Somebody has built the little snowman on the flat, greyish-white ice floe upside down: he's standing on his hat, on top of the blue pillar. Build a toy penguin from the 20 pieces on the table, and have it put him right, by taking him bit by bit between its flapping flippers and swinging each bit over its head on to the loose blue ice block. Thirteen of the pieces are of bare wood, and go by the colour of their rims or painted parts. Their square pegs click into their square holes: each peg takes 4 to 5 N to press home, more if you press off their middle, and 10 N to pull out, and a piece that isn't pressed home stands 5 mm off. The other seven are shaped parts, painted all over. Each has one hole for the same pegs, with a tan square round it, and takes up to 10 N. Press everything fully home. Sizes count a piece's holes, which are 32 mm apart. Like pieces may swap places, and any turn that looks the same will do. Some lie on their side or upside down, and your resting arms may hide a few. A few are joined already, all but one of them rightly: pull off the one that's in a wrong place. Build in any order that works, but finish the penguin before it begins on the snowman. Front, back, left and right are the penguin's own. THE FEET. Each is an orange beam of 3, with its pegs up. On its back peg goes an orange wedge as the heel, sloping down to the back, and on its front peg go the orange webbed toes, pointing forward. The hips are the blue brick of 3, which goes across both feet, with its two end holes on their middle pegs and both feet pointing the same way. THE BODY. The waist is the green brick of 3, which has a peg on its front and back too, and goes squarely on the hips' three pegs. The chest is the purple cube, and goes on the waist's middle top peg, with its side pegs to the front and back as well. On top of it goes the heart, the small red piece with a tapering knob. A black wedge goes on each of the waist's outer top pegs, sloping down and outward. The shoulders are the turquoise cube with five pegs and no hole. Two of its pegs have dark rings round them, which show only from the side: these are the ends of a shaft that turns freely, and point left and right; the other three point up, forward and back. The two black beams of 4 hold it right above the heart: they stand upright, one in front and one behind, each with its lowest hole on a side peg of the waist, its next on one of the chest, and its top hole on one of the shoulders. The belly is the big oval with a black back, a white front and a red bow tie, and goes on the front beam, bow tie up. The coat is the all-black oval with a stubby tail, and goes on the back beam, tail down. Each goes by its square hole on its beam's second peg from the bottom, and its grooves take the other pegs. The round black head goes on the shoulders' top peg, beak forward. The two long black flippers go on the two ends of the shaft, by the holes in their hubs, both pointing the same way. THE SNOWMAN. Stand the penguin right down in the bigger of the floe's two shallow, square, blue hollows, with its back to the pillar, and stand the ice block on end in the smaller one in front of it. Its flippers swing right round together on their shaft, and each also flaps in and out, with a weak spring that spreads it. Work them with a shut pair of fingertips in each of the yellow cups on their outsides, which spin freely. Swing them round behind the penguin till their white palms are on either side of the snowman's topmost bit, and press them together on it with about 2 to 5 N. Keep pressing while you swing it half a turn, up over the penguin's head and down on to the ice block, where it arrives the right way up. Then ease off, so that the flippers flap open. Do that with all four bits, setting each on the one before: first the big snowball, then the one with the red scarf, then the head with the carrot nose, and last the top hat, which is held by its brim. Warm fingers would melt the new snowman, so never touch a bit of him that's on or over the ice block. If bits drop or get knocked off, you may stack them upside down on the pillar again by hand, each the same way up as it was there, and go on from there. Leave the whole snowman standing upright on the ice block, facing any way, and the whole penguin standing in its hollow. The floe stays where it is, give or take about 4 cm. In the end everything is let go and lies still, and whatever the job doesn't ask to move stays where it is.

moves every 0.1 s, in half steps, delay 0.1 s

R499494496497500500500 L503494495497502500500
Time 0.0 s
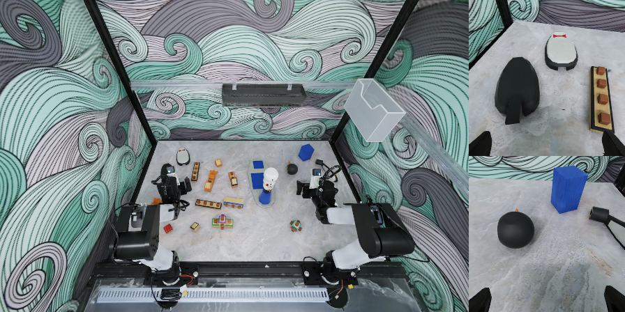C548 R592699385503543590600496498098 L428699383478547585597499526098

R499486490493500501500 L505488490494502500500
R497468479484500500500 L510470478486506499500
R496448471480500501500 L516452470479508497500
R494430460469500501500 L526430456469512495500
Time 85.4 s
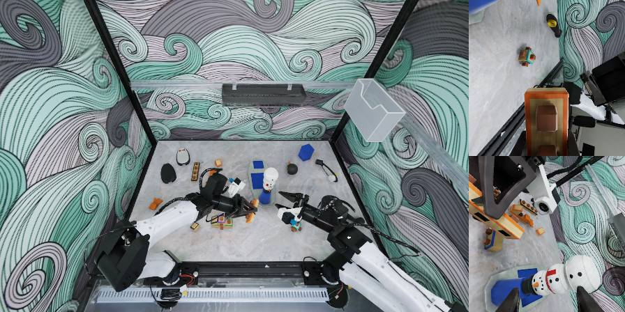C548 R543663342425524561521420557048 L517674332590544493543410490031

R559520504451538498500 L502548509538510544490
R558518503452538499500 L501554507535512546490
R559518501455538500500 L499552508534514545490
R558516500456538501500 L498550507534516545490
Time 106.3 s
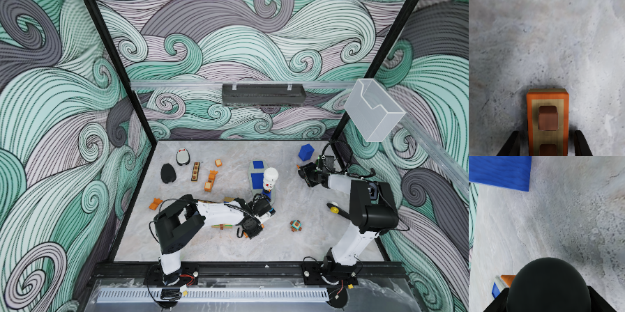C548 R591705402484573566542566437063 L520714330522597512551499414047

R548438509542482448490 L495504497
R548438509542484445490 L495504497
R548436509541484443490 L495504497
R549434511541486443490 L495504497
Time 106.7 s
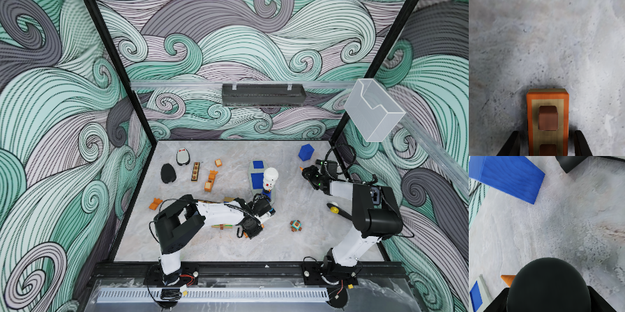C548 R596704399493567574561561450063 L520714330522597512551499414047

R549432511540486442490 L495504497
R549430511540488442490 L495504497
R549430508537490442490 L495504497
R548430506536490440490 L495504497
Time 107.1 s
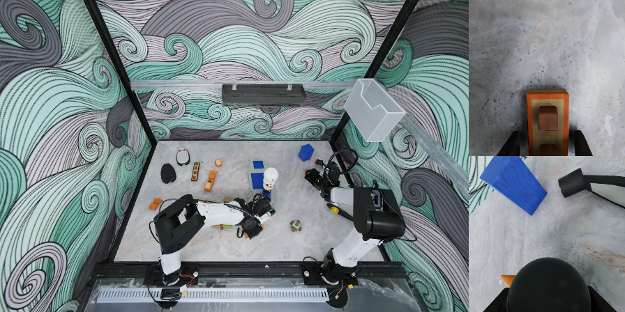C548 R602704397503559581580547463063 L520714330522597512551499414047

R548428506536492440490 L495504497
R543436507532494446490 L495504497
R539444508530496453490 L495504497
R532458512528498465490 L495504497
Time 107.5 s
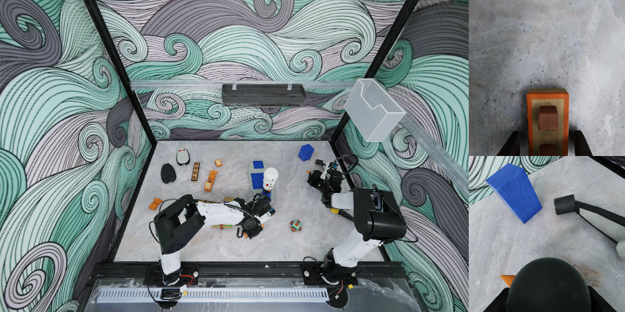C548 R606703395511552585590531470063 L520714330522597512551499414047

R525472513523498475490 L495504497
R520486511517500483490 L495504497
R516486510515500487490 L495504497
R515476511515500490490 L495504497
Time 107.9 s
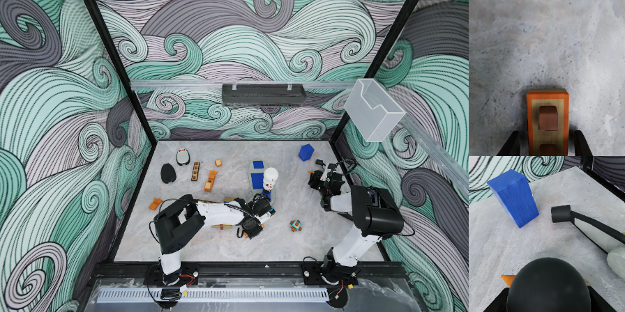C548 R608703396515545588594521473063 L520714330522597512551499414047

R515478511515502493490 L495504497
R513482509513502494490 L495504497
R512490508512502495490 L495504497
R512490505512502495490 L495504497
